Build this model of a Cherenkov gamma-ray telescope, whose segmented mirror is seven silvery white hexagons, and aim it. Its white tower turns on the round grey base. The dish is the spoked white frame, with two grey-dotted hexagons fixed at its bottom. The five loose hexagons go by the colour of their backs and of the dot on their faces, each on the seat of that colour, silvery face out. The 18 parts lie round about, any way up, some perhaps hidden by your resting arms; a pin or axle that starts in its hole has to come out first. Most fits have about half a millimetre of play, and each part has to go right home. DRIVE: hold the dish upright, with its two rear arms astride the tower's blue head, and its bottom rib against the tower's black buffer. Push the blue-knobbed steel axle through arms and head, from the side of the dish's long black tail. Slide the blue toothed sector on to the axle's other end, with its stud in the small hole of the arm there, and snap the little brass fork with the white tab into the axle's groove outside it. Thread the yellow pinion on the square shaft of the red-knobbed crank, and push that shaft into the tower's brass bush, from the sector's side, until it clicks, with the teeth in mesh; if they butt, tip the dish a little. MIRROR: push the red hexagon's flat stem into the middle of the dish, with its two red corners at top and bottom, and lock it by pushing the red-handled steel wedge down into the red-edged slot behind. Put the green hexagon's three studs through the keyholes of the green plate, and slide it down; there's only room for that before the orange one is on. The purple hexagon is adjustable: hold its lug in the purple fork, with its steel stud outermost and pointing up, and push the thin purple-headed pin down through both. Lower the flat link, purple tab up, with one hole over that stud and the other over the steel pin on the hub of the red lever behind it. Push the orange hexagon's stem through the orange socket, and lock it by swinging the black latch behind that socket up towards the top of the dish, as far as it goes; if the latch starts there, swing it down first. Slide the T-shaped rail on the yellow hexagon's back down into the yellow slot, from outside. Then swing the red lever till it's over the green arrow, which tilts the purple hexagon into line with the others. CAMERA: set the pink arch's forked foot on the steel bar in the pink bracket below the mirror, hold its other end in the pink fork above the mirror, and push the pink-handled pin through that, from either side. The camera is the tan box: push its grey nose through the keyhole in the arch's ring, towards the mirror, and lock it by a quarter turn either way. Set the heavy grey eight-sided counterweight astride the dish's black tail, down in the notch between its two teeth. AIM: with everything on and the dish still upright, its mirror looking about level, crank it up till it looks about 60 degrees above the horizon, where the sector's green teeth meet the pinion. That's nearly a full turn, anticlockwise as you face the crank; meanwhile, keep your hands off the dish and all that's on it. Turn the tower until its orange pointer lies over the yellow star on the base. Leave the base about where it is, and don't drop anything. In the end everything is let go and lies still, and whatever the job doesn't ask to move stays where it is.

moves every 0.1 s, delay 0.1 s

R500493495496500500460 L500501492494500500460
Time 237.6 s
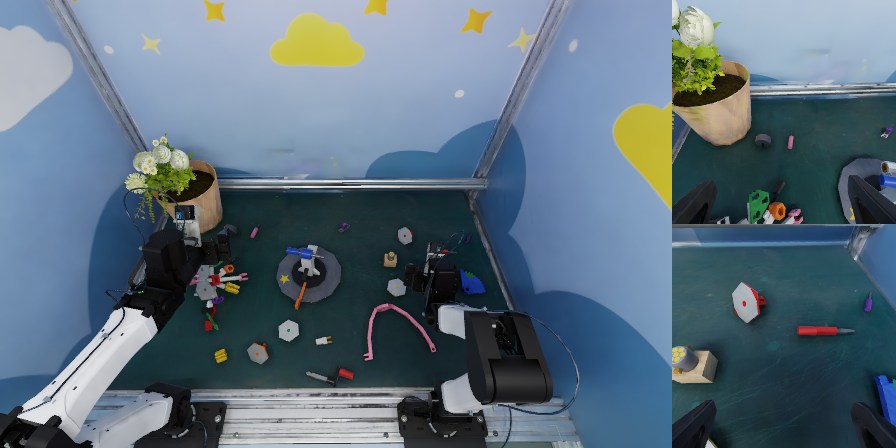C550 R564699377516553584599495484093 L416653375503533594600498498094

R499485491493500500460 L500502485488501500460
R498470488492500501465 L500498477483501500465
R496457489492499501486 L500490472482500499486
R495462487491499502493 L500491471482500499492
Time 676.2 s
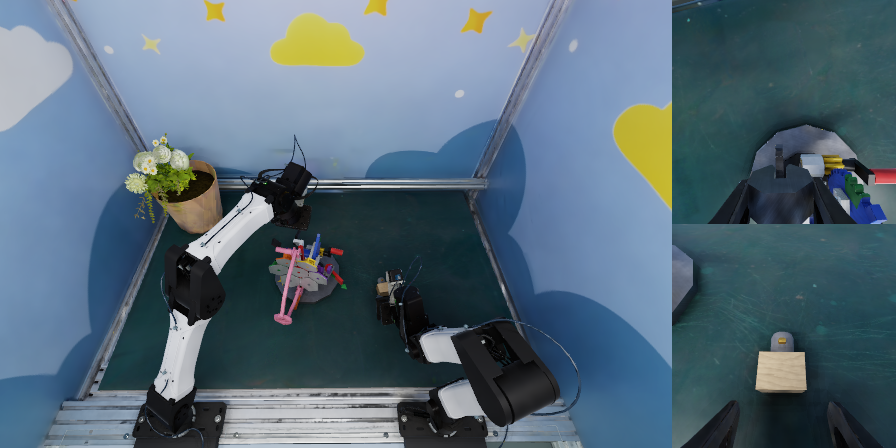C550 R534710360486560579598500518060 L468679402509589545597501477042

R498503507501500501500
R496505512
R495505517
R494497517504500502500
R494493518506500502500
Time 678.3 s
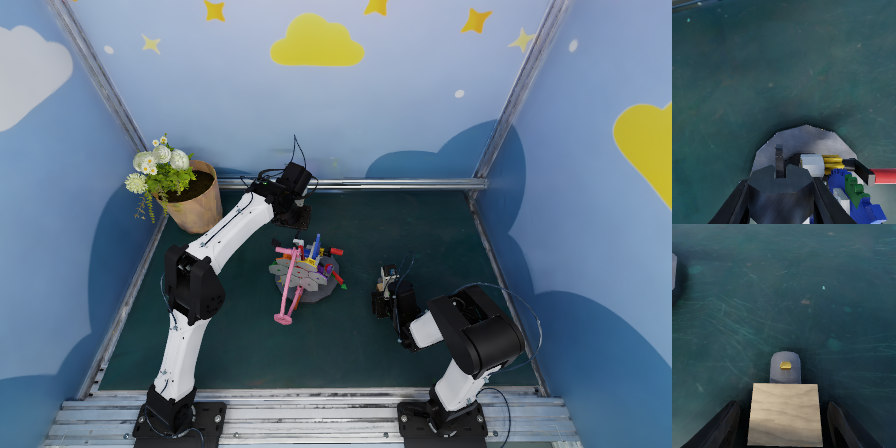C550 R532715367485560579598500518060 L468679402509589545597501477042

hold
hold
hold
R500500499500501500460
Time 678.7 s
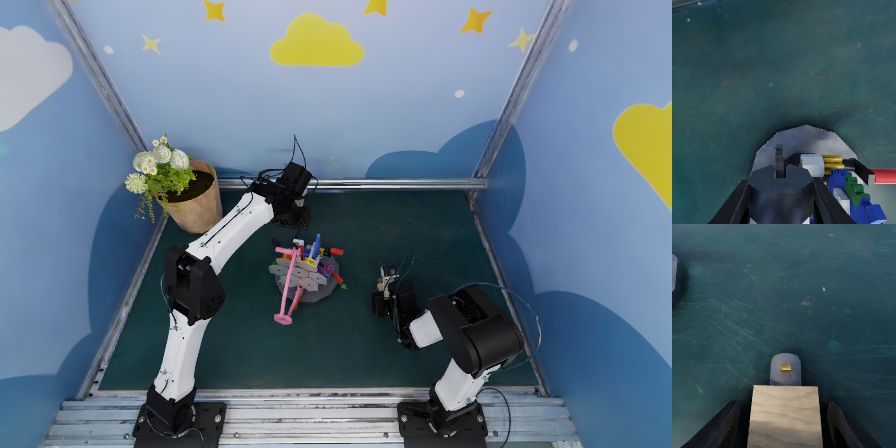C550 R532715367485560579598500518060 L468679402509589545597501477042

R500500499500501500460
R500500499500500500460
R500500499499500500463
R500500499499500500463
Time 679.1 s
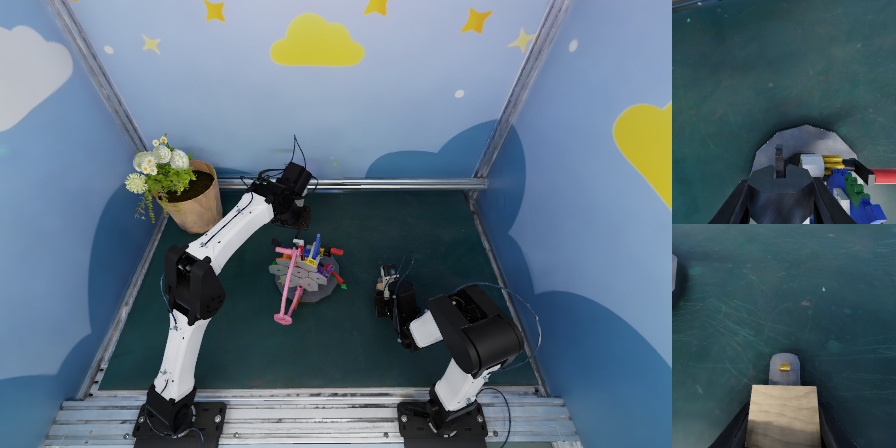C550 R532715367485560579598500518038 L468679402509589545597501478042

R500500499500500500463
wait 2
R501499498499500500490
R501497497498500499490
R500486498499500500490
R500476500
R499478503
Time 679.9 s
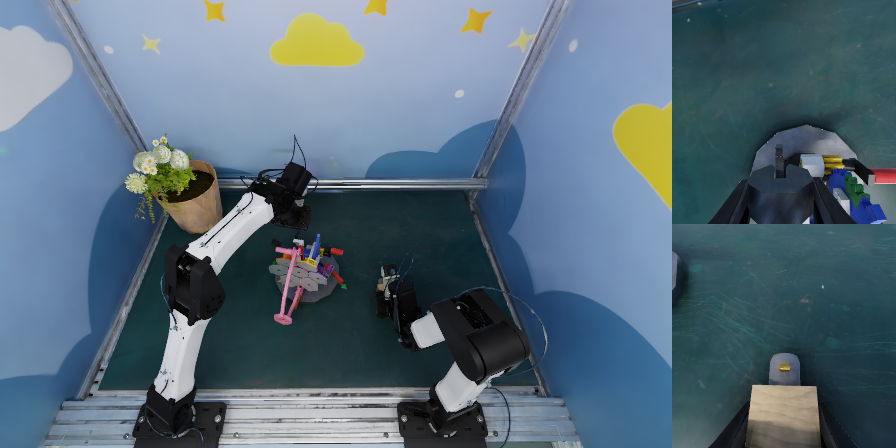C550 R532712366485560578598500518038 L468679402509589545597501478042

R499488502
hold
R501505497
hold
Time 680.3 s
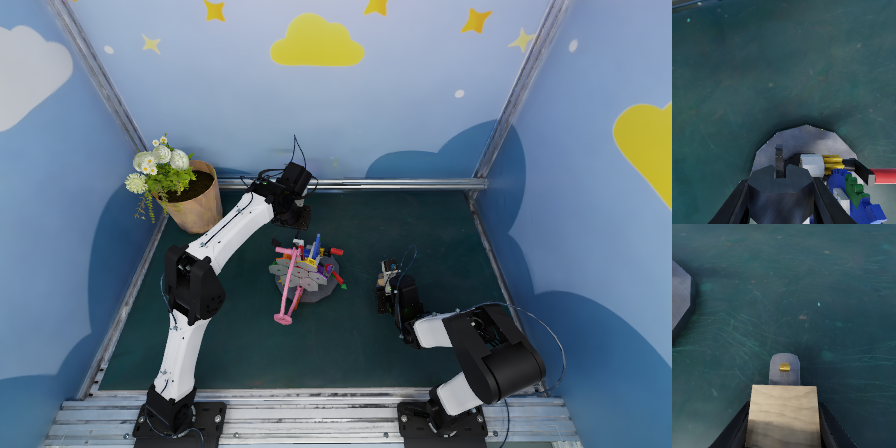C550 R532709367485560579598500518038 L468679402509589545597501478042

hold
hold
hold
R499498502
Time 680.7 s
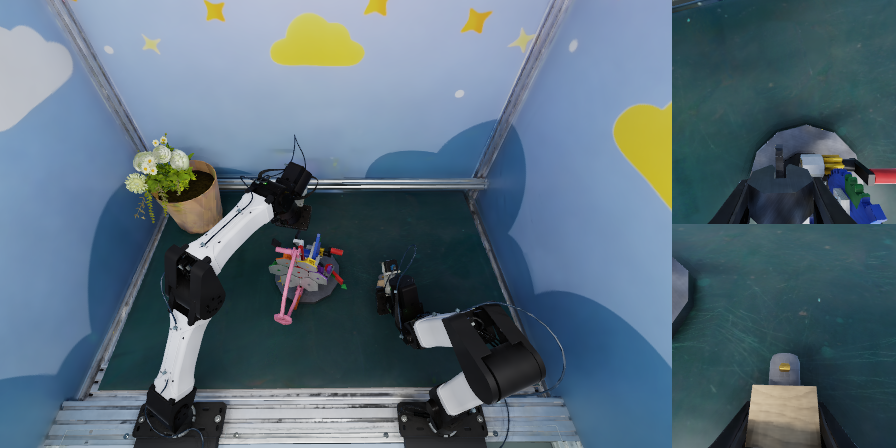C550 R532710367486561578598500518038 L468679402509589545597501477042

R500498502
R500498502
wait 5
R496494494500501503490
R492489488500502506490
R482478477502503514490
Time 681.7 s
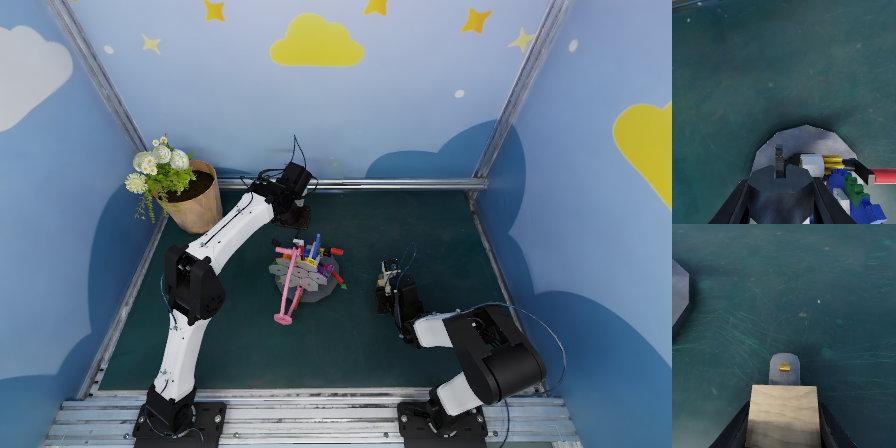C550 R531708367485560578598501518038 L468679402509589545597501478042

R475472468503504521490
R470472457503506528490
R468473453502508532490
R466476451501510535490
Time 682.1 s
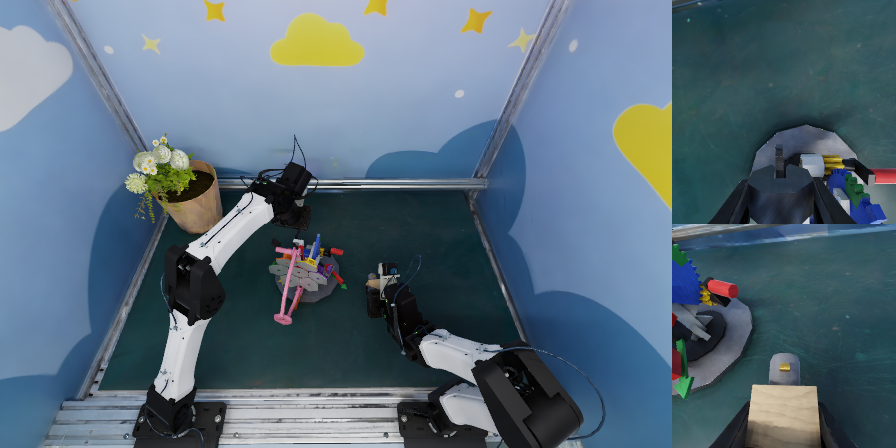C550 R518694356469546583594526521038 L468679402509589545597501478042

R467478453500511537490
R467479456499512540490
R467478459499512542490
R463475461498512546490
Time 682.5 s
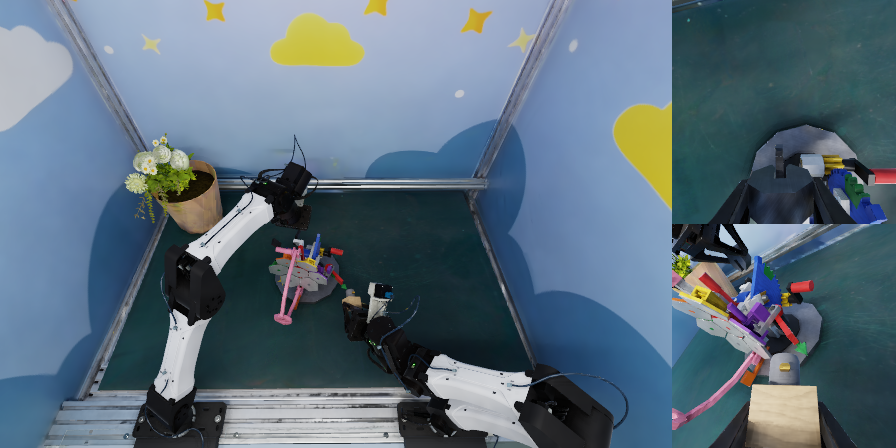C550 R503687341455534583581555521038 L468679402509589545597501478042

R461473462496512550490
R459479464494513550490
R456480465492513550490
R451482468491514549490
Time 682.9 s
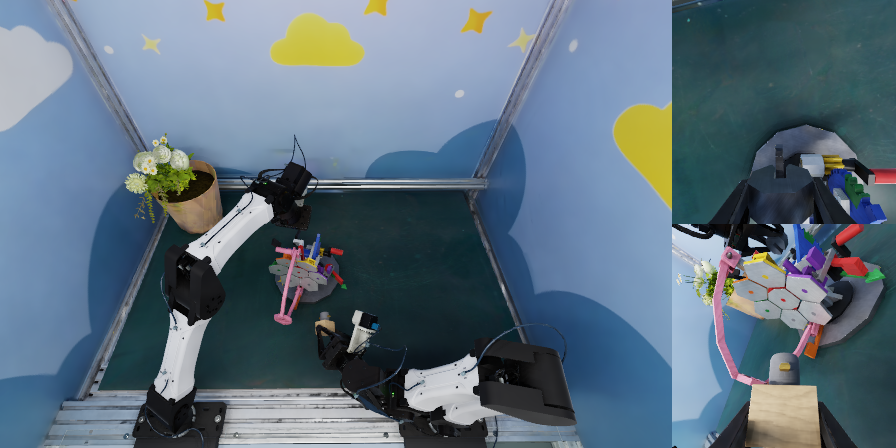C550 R486686325447521582557581516038 L468679402509589545597501478042

R449487469490514548490
R453498477490514541490
R457507483491514535490
R470509497493514526490
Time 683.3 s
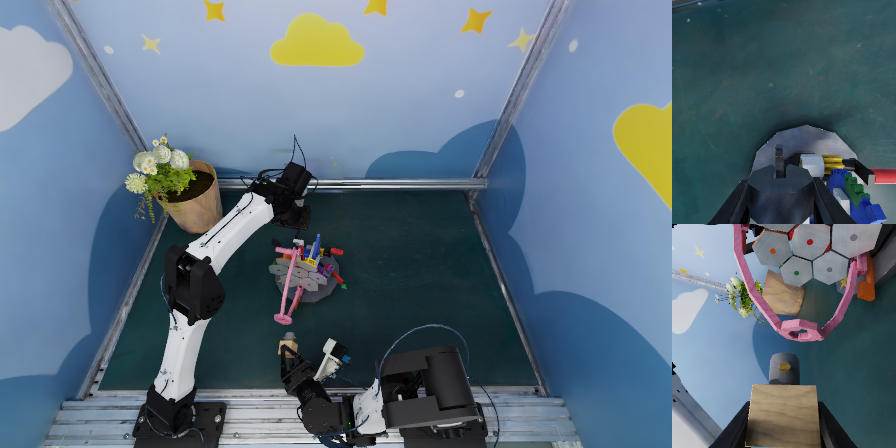C550 R464686313448507585521597506038 L468679402509589545597501478042

R479512507494513519490
R494509514497509511490
R501508515498506505490
R508508519500504501490
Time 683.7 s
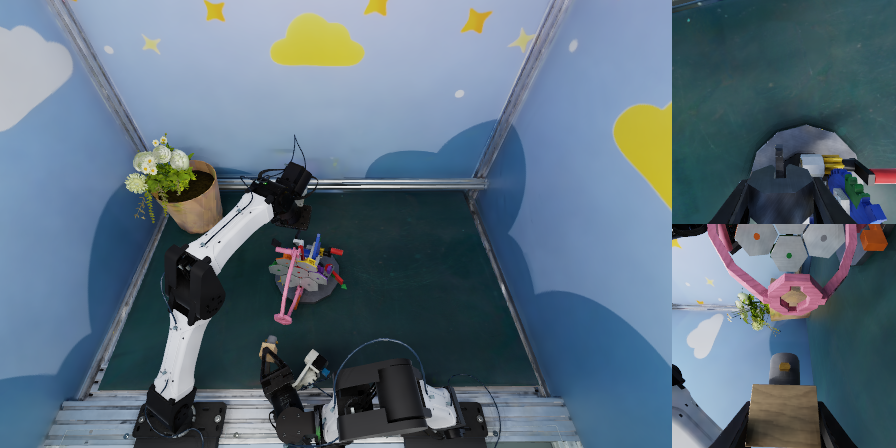C550 R455688314456501590500600499038 L468679402509589545597501478042

R508507519
R508508517
R508510514501500495490
R507511508501499494490
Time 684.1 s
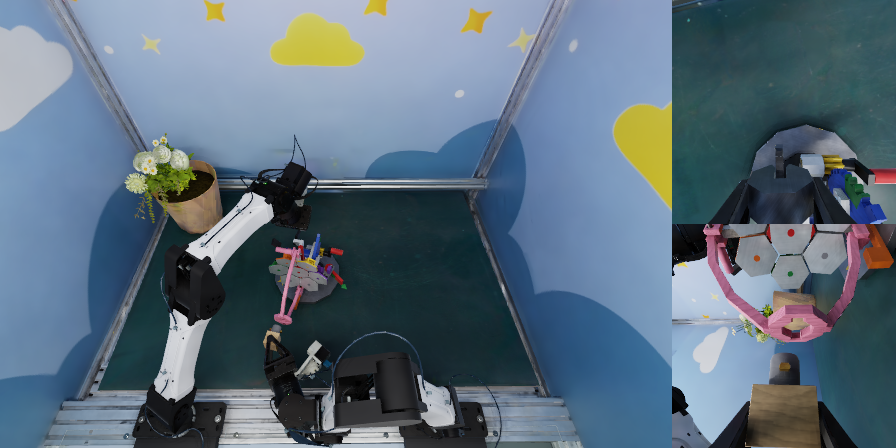C550 R457687320459500591496600498038 L468679402509589545597501478042

R505511503501499494490
R504510500501499495490
R504510500501499495490
R505511500501499494490
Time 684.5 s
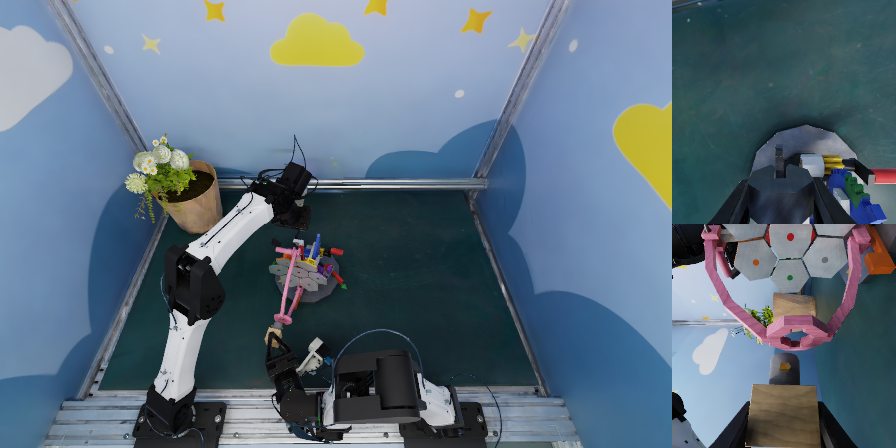C550 R457687321459500591495600499038 L468679402509589545597501478042

R505511500501499494490
R504511500501500494490
R502507500500500496490
R501503500
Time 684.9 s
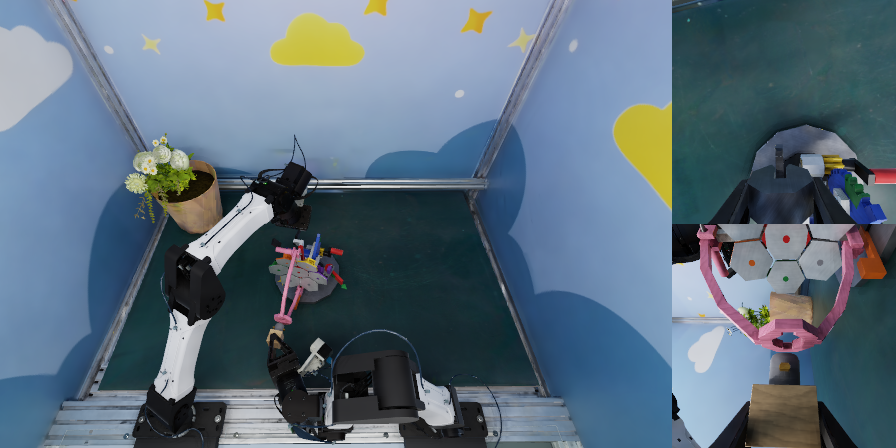C550 R458690321459501591499600499038 L468679402509589545597501478042

hold
hold
hold
hold
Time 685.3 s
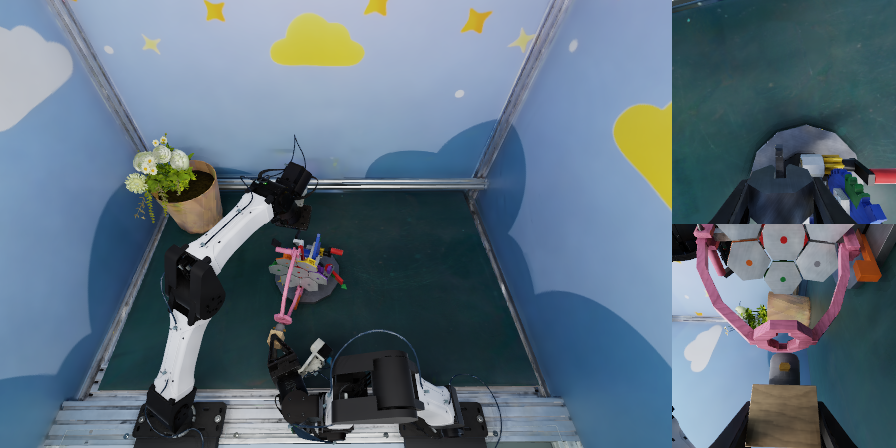C550 R458691321459501591501600499038 L468679402509589545597501478042

hold
R500498500
R500497500
R500497500
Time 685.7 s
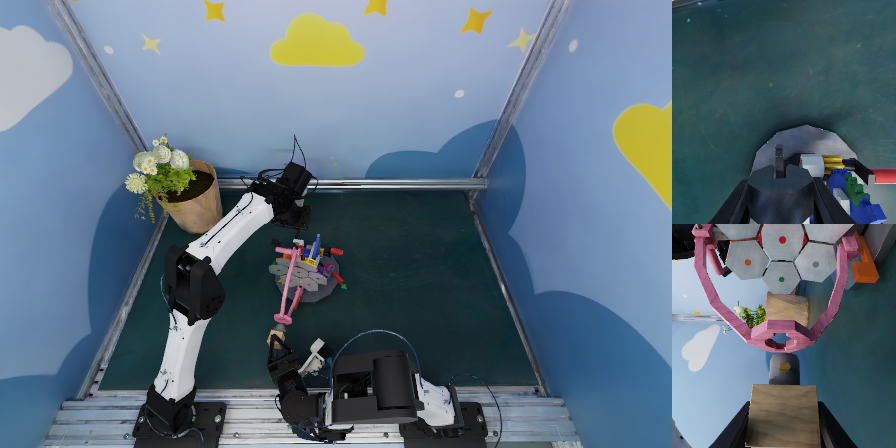C550 R458691321459502591502600499038 L468679402509589545597501478042

R500497502
R501497503500499501490
R501497505
R501497505
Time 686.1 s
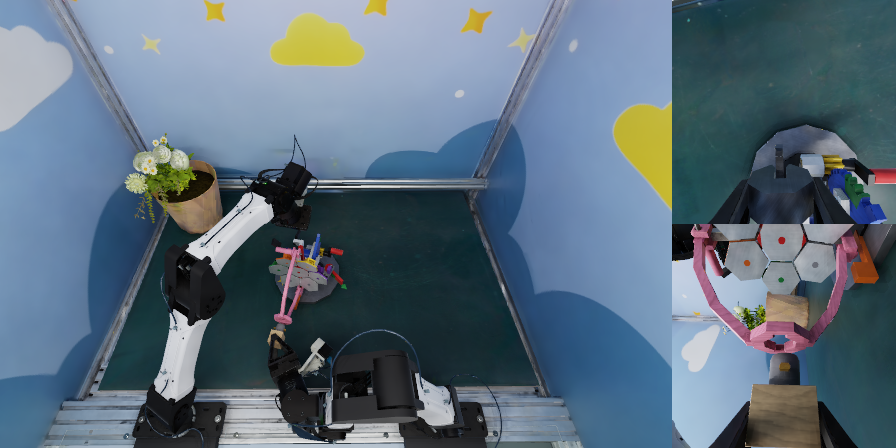C550 R458691322459502591502600499038 L468679402509589545597501478042

R500496505
R500496505
R500496505
R500495505
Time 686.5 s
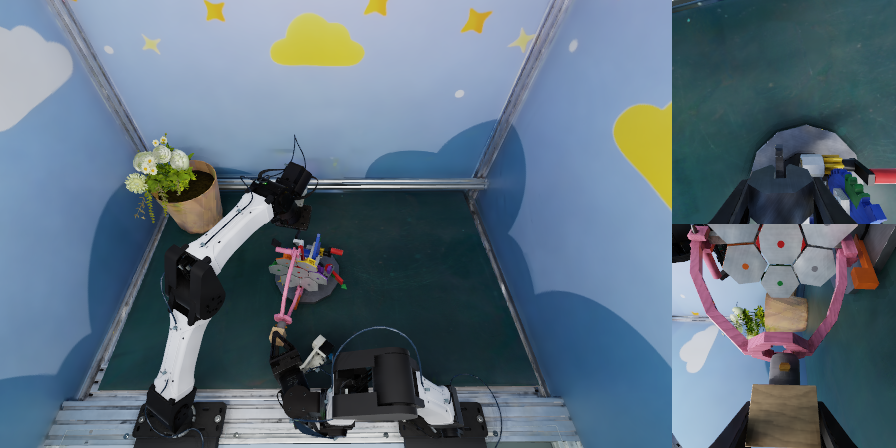C550 R459691324458502591503600499038 L468679402509589545597501478042

R500495505
R501496506
R501496506
R503496508
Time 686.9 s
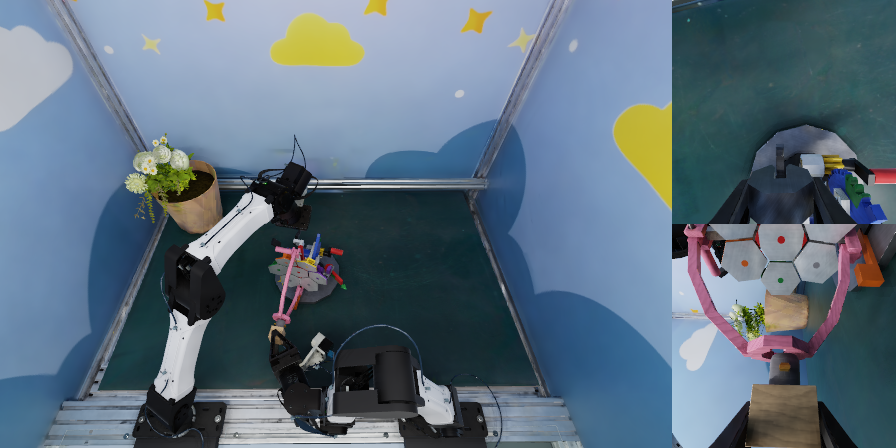C550 R458691324456502590502600498038 L468679402509589545597501478042

R504496509
R506497510501503501490
R506497510501504501490
R507497510501504501490
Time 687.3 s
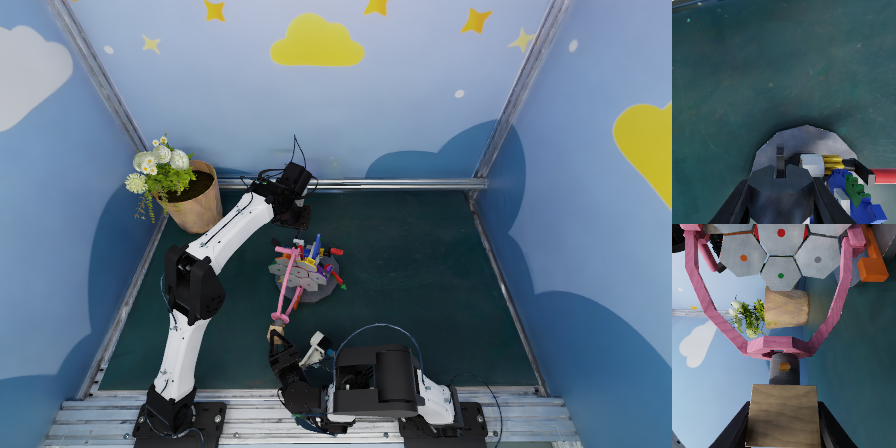C550 R457691324454503589502600498038 L468679402509589545597501478042

R507497510501505501490
R508497510501505501490
R508497510501505501490
R508497510501505501490
